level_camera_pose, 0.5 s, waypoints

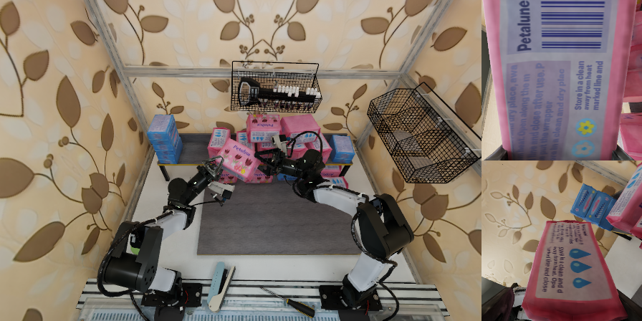R 55 580 493, -97 -13 20, -4 91 41, 92. L -64 586 492, 70 -27 66, -3 91 40, 66. Camera 882, 0 77 64, 100 0 0
R514645373403487520496591541092 L484646373570473566497591540066

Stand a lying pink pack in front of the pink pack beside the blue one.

R506646376403488523498592540093 L484646373570473566497592540025
